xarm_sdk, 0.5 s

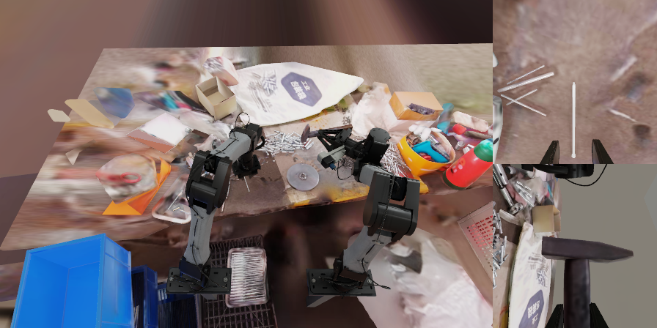R 442 -185 219, 59 80 -5, 5 3 100, 21. L 380 81 35, -1 0 -100, 31 -95 0, 29. Camera -161 48 946, 55 3 -83, 2 -100 -3
right.set_servo_cartesian([441.9, -185.0, 219.4, 92.9, -1.4, 143.4])
right.set_gripper_position(198)
left.set_servo_cartesian([379.6, 80.7, 35.0, -179.8, 0.7, 17.8])
left.set_gripper_position(264)

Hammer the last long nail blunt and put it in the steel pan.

right.set_servo_cartesian([442.1, -185.1, 219.7, 92.9, -1.4, 143.3])
right.set_gripper_position(0)
left.set_servo_cartesian([378.7, 84.8, 20.1, -179.6, 0.9, 17.3])
left.set_gripper_position(266)
